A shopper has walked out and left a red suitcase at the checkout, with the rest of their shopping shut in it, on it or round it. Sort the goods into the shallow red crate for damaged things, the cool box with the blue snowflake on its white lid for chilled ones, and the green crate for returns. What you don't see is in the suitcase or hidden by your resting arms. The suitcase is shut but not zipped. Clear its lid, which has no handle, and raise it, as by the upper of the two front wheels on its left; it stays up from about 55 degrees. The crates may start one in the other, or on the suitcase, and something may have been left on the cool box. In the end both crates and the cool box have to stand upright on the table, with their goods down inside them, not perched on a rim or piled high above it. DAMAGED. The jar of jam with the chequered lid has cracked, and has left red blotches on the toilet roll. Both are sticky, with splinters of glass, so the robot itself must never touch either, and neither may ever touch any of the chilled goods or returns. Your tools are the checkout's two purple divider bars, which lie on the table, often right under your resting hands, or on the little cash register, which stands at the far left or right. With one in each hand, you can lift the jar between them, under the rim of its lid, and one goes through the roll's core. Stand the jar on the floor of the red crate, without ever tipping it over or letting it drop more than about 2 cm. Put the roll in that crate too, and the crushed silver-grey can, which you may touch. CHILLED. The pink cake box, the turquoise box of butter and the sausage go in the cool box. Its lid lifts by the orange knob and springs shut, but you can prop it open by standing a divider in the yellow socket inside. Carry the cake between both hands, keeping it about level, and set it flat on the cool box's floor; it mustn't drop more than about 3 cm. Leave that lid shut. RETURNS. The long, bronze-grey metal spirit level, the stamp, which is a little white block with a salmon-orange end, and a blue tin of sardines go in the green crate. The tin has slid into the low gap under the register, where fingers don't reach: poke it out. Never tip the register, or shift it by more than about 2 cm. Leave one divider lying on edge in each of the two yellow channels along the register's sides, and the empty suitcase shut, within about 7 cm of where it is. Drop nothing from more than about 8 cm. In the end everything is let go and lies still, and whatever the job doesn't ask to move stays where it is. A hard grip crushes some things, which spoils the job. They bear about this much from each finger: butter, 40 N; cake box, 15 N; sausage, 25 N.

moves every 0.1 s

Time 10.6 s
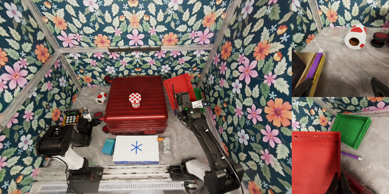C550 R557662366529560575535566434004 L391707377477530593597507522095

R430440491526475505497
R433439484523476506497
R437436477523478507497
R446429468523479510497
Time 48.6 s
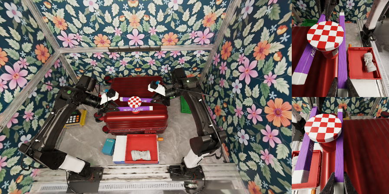C550 R505640359419558506506497600014 L464640344582557504504501400014

R499497464 L501503475501498502490
R499499465 L501504475
R500499465501498502490 L502506475
R501502467 L502508476500497502490
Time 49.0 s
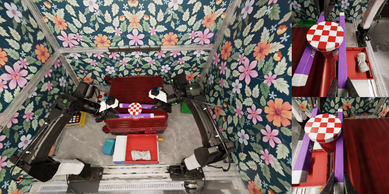C550 R506641347419558505504498600014 L465641332582557502502501400014

R501504468500498501490 L502510477500497502490
R502507469 L503512478500497502490
R502508470500497501490 L504513479500497502490
R504511473 L505515481500496502490
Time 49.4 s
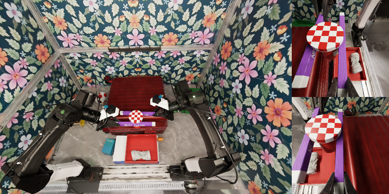C550 R508644338419559503503499600014 L467644323583556500500501400014

R505512476 L505516483500496502490
R506516479501498501490 L506519487500496502490
R507517483 L507519490501495502490
R508519487501498502490 L509521495501495502490
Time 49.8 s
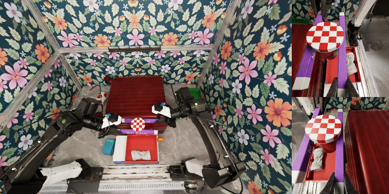C550 R510649331420560501501500600014 L470650316582557498498499400014

R510520490501498502490 L510522497502494502490
R510520491501497502490 L510523499502495501490
R510521490501497502490 L510522498502495501490
R509521491501498502490 L510519499503495500490
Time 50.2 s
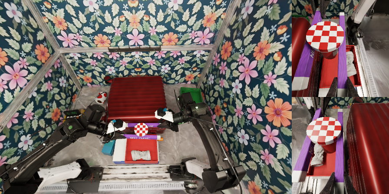C550 R514656328420560500500499600014 L474658313582558497498498400014

R508521492501498502490 L509518500503495500490
R507519494 L508517502503495500490
R507519496 L507516504503495500490
R507519497 L506515505503495500490
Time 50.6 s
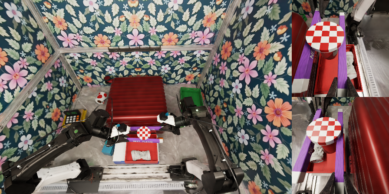C550 R516661327420560500499498600014 L476663312582558497498498400014

R506519497 L506515505503495500490
R506519497 L505515505504495500490
R506519497 L505516506504495501490
R506519497499499501490 L505515506504495501490
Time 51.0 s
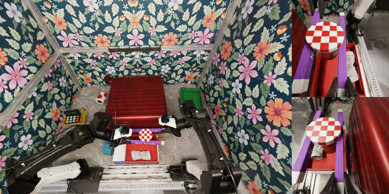C550 R519667327420560499498498600014 L479669311582557497498498400014

R506519497 L505515506503495501490
R505517497 L504513506503495501490
R504515498 L503511507503495501490
R503511498 L501507507503495501490
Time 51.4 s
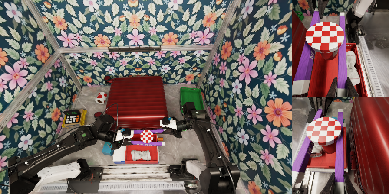C550 R520670327420560500497496600014 L481673311582557497497498400014

R502508498497500501490 L500504507503495501490
R501508497496501501490 L499503507503495502490
R501508496496501500490 L498503506503495502490
R501508496495501500490 L498503506502495502490
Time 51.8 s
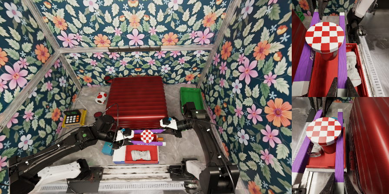C550 R520671327419559500496495600014 L481673311582557497498499400014

R501508496495501500490 L497503506502495502490
R501507496495501500490 L497502506502496501490
R501504496496501500490 L497501506502496501490
R500502496497501500490 L498500506502496501490
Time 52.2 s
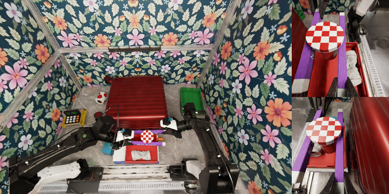C550 R520672327419559500497497600014 L481674311582558499499499400014

R500501496 L499499506502497500490
R500501496 L499499505501497500490
R500501496 L499499505
R500501496 L499499505
R500502496 L500500506
R500503497 L500501506
